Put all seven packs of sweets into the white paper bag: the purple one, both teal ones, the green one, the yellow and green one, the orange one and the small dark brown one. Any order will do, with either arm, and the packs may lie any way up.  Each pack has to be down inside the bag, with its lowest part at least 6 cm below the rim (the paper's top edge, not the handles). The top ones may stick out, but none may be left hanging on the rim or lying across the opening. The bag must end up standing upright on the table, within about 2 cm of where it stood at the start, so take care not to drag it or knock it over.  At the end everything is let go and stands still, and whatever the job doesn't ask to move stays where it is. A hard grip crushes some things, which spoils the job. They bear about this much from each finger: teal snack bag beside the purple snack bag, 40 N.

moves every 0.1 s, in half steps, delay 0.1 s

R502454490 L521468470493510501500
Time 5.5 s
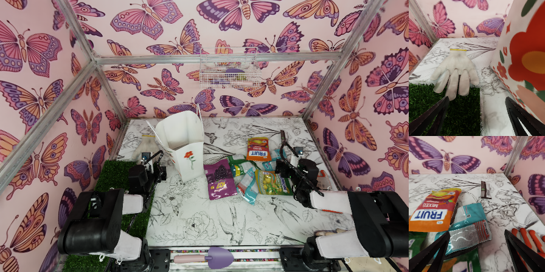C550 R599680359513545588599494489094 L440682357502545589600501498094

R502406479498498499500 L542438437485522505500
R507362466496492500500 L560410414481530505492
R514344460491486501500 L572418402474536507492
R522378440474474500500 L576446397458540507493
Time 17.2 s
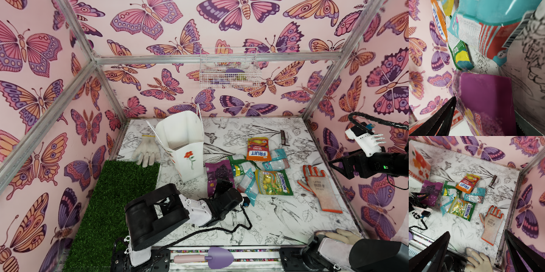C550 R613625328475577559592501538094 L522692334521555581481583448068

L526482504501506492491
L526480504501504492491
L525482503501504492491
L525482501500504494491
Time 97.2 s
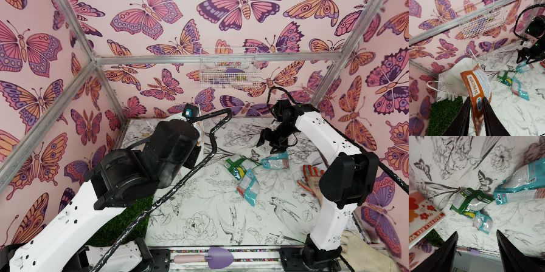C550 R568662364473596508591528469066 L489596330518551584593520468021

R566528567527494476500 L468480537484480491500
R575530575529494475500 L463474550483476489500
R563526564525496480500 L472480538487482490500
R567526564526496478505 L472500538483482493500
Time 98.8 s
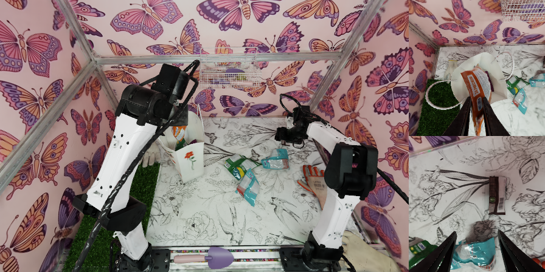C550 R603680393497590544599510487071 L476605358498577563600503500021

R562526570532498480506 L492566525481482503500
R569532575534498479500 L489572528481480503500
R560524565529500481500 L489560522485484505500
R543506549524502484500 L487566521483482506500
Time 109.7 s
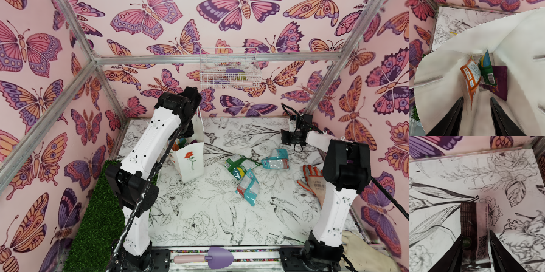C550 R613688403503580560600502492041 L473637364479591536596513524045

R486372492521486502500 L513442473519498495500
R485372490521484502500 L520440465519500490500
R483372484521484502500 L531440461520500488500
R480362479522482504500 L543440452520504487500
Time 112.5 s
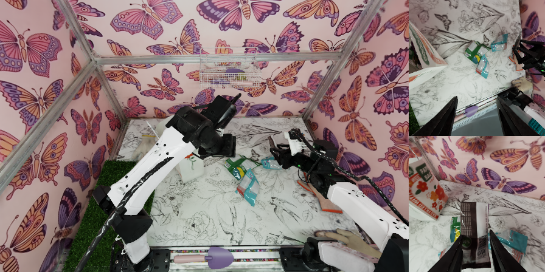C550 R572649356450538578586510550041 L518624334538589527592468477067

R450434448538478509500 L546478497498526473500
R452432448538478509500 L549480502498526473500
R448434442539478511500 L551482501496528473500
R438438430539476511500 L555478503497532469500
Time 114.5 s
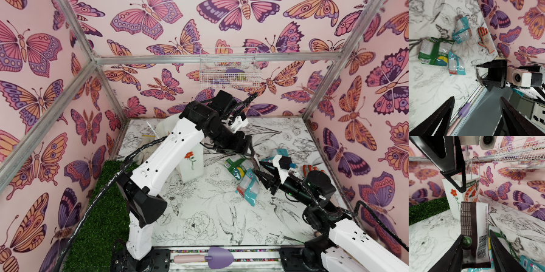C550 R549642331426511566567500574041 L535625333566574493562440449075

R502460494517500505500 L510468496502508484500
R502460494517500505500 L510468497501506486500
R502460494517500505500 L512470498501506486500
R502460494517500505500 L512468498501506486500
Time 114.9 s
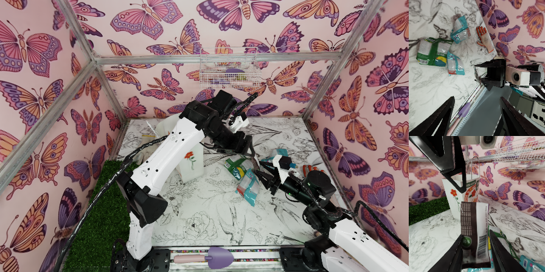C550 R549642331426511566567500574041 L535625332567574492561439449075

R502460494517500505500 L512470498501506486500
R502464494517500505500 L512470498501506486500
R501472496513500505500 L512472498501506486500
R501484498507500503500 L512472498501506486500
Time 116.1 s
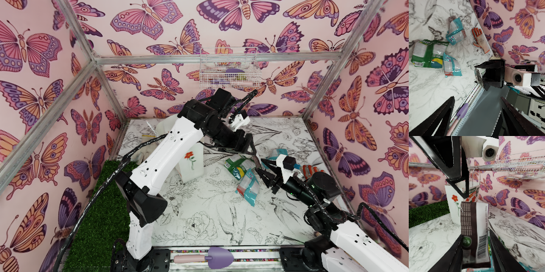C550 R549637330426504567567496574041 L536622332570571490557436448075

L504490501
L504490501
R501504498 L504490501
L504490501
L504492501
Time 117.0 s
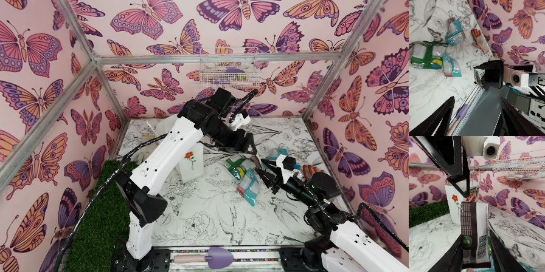C550 R549637330426504567567496574041 L536621332571570491556436447075

L500496500
L500496500
L520514497
L537528493
L540534492
L540536490499498502495
L536530497502496501495
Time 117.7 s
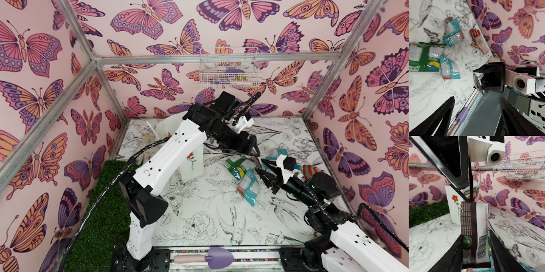C550 R549637330426504567567496574041 L540625332572569490554435446074

L530532501501494503495
L525532503500494504500
L520528504500494504500
L514526503500494504500
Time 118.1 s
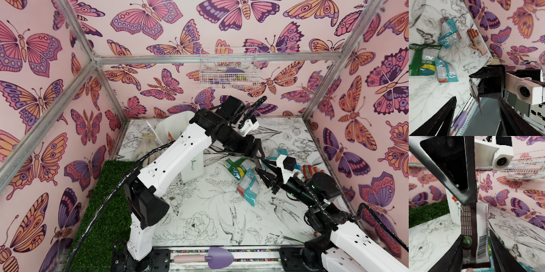C550 R549637330426504567567496574041 L545627331573568490553435446069

L512534503498494506495
L513536501497494507495
L514534501499494508491
L517532500500496506491
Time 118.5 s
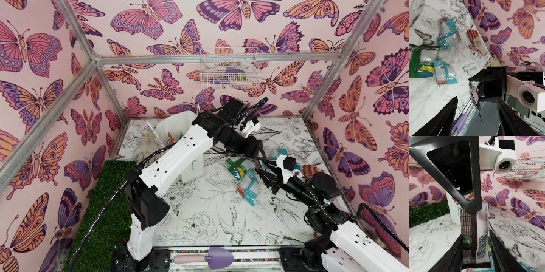C550 R549637330426504567567496574041 L547628331573567490553434446063

L512532503499496508491
L507534503497494507491
L505534504496494509491
L503530503497494507491
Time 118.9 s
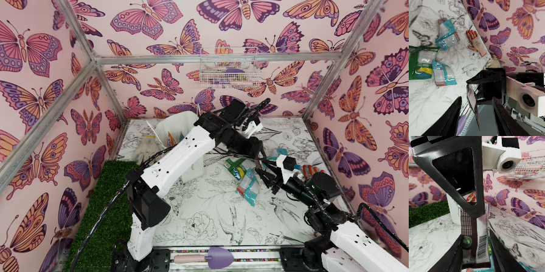C550 R549637330426504567567496574041 L548629331574567490552434446049

L501526503499494508491
L502526501499496508491
L502526501499496508491
L502526501497496507491
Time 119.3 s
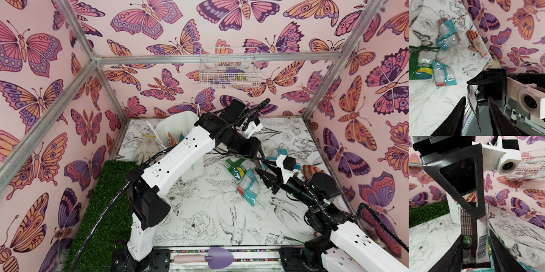C550 R549637330426504567567496574041 L548629331574567491553435446036

L502526501497496507491
L502526501499496508491
L502526501497496507491
L503526499497496507491
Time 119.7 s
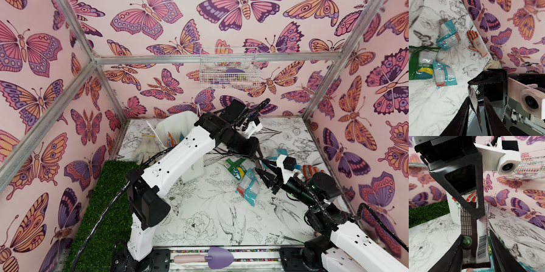C550 R549637330426504567567496574041 L548629332573567491553435446023

L503524497497496507491
L503524497498498506492
L504522495496498505493
L504522495496498505495
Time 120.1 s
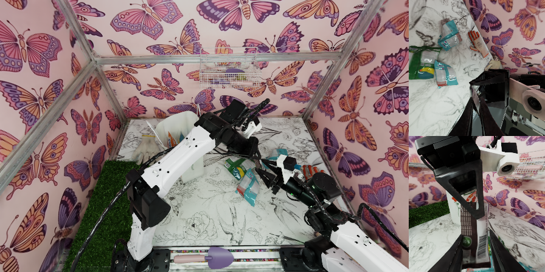C550 R549637330426504567567496574041 L548630332573568492554436446010

L504520495496498505495
L505520493499500504495
L505518493499502504495
L506516491499504502495
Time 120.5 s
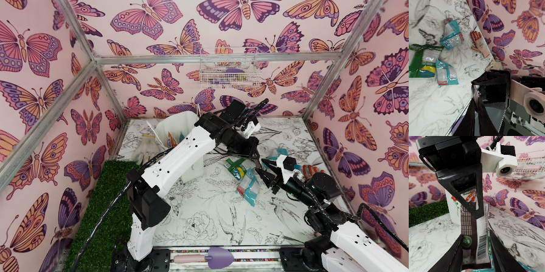C550 R549638330427504568567495574041 L547631333572569493557436449006

L506514490
L506514490499506502500
L506514490502506501506
L508514490502508501500
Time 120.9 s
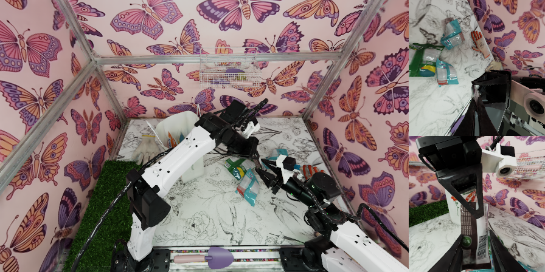C550 R549638330427504568568495574041 L547631333572569493557435450005

L506514490502508501500
L506514490502508501500
L508514490502508501500
L508514490502508501500
L508514490502508501500
L508514490502508501500
L508514490502508501500
L508512490502508501500
L506512490502508501500
L506512490502506501500
L506512490500506500500
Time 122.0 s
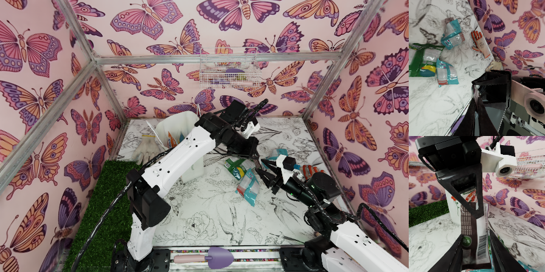C550 R549638330426505568567496574041 L547631333572569493557436449005

R498496499 L507510492500506500500
R500490500 L507506492503506499500
R500490500 L507504492503506499500
R499490502 L507504492503506499500
R499490502 L507504492503506499500
R499490502 L507504492
R500490500 L508504490
R500490500 L507504492
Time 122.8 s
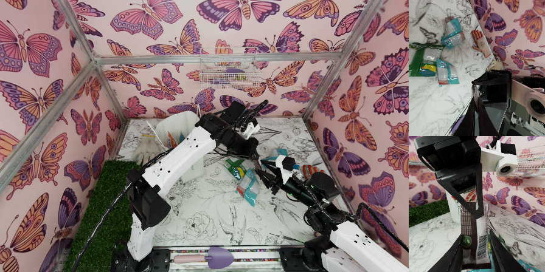C550 R549639330426506567567497574041 L547632333571570493558436449005

R500488500 L507504492
R500488500 L507502492
R500488500 L507502492
R500488500 L507502492
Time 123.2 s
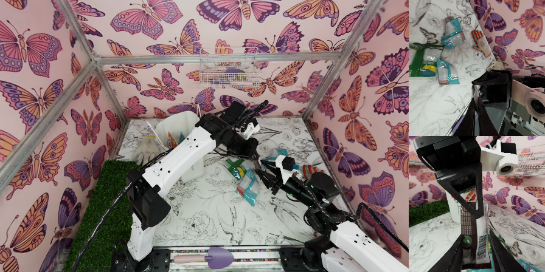C550 R549639330426506567567497574041 L547632333571570493557436449005

R500488500504500500536 L507502492
R500488500506500500536 L507502492
R503490503507502499521 L506500491
R506494507506506496500 L493500506495492502506
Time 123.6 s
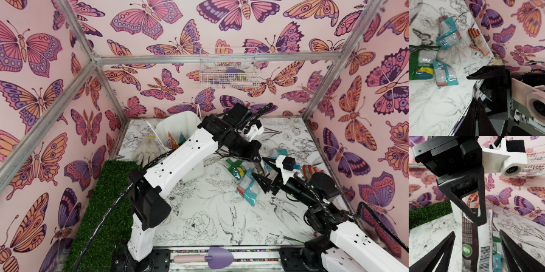C550 R548638329424504564564499576077 L550632329572569489552437443003

R509498510507508494500 L488500514495490502500
R509500510505510493500 L486500518495488502500
R528500494505510493500 L486502518494488504500
R548500478505510493500 L486502518494488504500
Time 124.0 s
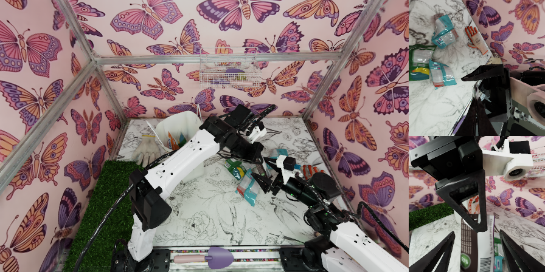C550 R548637328423503564564500577077 L551632328572569489552436443003

R566502460506508491500 L467490519497478507500
R573522452497508490500 L449476520501468509500
R568544448487504488500 L429464521504458512500
R540562471470510488500 L410436526512448513500
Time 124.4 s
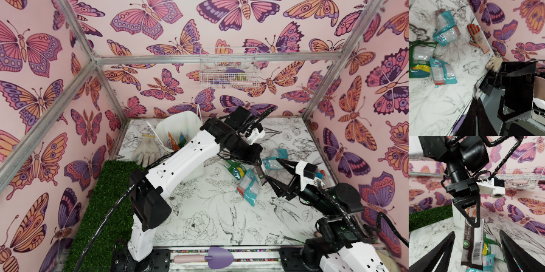C550 R558629321426494567567492574077 L549635328570571489555437446003

R513580494455516488500 L397414530516440513500
R497576507456514491500 L408428530514446512500
R509560521460528488500 L401442532511444515500
R522548532460538486500 L394456533507440520500
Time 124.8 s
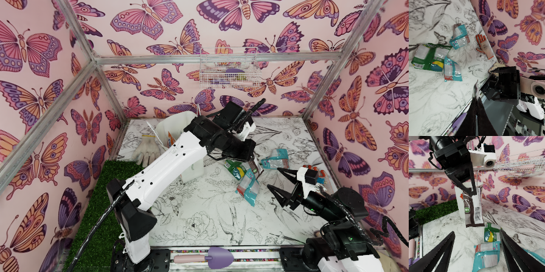C550 R558637317425507566566505575077 L540624329568573508566444450003

R522538530467536487500 L404468530503444519500
R526544532465540486500 L395458531506442517500
R530550533464542483500 L388444533511440515500
R527542530468538483500 L395442531512444513500
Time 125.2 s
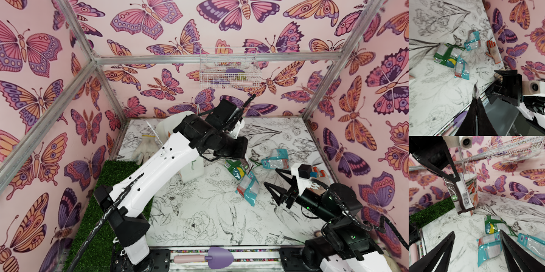C550 R557640319431518570572515567077 L532622331560578519577450460003

R529540531468540483500 L389432535514442512500
R531540530466540482500 L384426537514440512500
R529534525473536483500 L389432535513444510500
R531534525471538482500 L384434537514442512500
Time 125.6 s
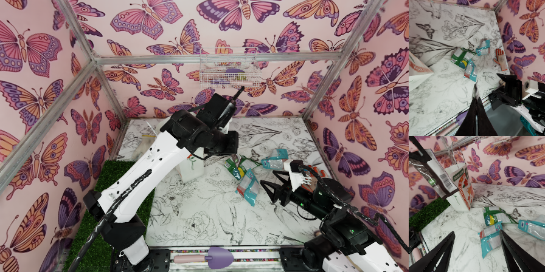C550 R557644321439532573579525556077 L523616334551579532585456471003

R530534523471538482500 L379438540514440512500
R529530520473534481500 L381440539514442512500
R530530521473534481505 L377450548514442514500
R533530520473534481505 L376460552511442515500
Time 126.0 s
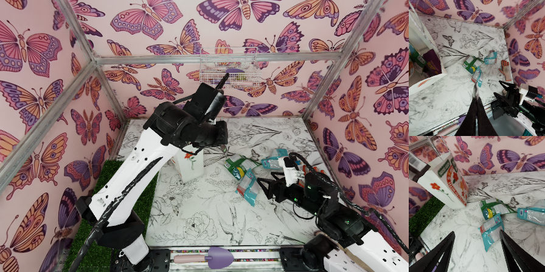C550 R556649324449547572586532540079 L511608339541578547591462485003

R529528518475532481500 L381468556511444515500
R528528516475530481500 L384484563509444516500
R529528514474528479500 L386494569508446518500
R529526514474528479500 L386496575509444516500
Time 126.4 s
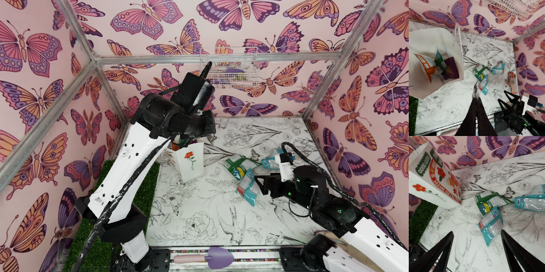C550 R556653326458559568590536525081 L499605347528578556594467499003

R529520509482522480500 L405494555507454514500
R530524506482522480500 L419510547508458512500
R530522506480522479500 L428528546506460511500
R526522510476522480500 L426542556506458511500
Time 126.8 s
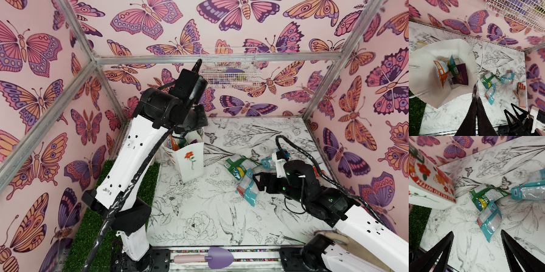C550 R556656328464569563592537511081 L493611355515581557596474510003

R526526510474524479500 L429540558512460509500
R527530507472524478500 L433558549506464511500
R528530505472522478500 L438576542501466513500
R530522501481516477500 L447564526496472511500
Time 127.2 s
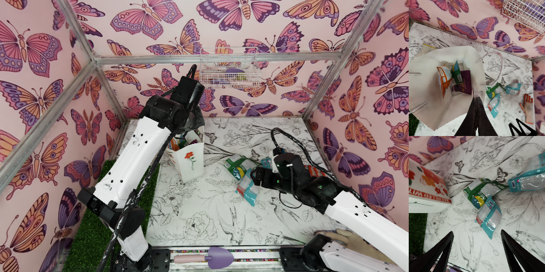C550 R555659330470577556593537498081 L489616363510577563595474517003

R530526499479516477500 L454570523493474512500
R532528500473520476500 L455552532501474507500
R529528503473518476500 L454542533506472507500
R531536504468520477505 L451546536506472507500
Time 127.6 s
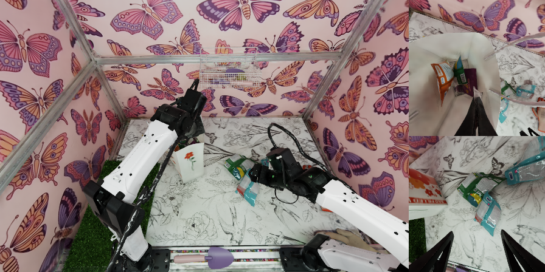C550 R554663332476585547592535484081 L487633365504583555596481522003

R532542500462524476505 L453544542509472506500
R530548501456526476500 L452552543509472506500
R530554499453526477500 L452556543508470507500
R531560493451526478500 L455532538508472507500
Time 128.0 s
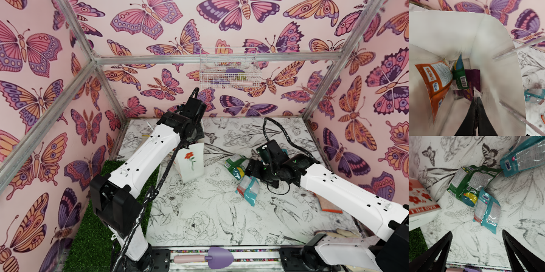C550 R552669335484593533590528466086 L487644368502584554595483524003

R532558489452524479500 L456504530510474506500
R532544485461516480500 L456488519511476504500
R533538481469510481508 L455482514509476504527
R535532477473506481508 L454484514509476504527
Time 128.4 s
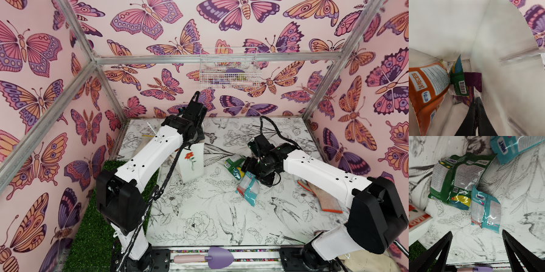C550 R552676337488598518585520451088 L487647370501584555595483525008

R534532479476502480500 L454480512509476506515
R535530482478500480500 L452482511507476505500
R535526482480500481500 L451484509507476505500
R535522482481498482500 L453482509507476505500
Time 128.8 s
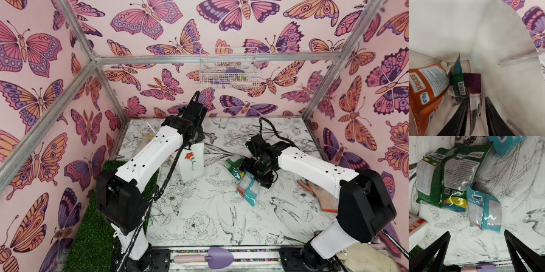C550 R552680337489599510582515445094 L487647371501583555595482525029

R533522481481498482500 L453484509507476505500
R533524481480498479500 L453484509507476505500
R536520480482496480500 L453484509507476505500
R537514478484494481500 L453484509507476505500
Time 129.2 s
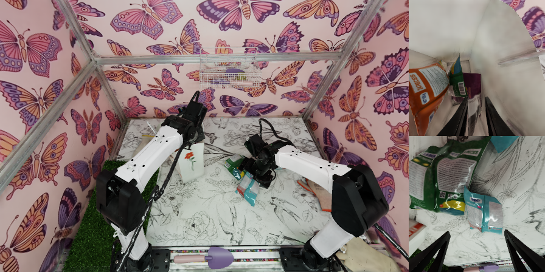C550 R551683338489599507580513442094 L487647371501583555595482525029

R538508476488492480500 L453484509507476505500
R538506476488492480500 L457484506507480505500
R538506476488492480500 L469486503504484506500
R538506476488490480500 L481488499503492503500
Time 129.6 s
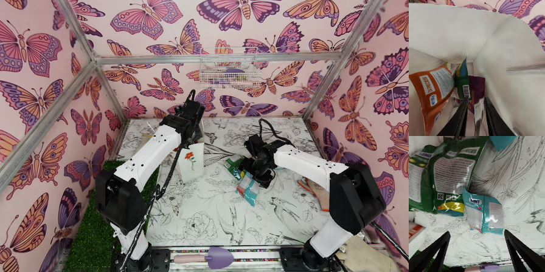C550 R552683338489599506580512441094 L483646372496582557593483531029

R538506476488490480500 L489488496503494503500
R537506478488490480500 L489488496
R537506478488490480500 L489488496
R538506476488490480500 L491488494
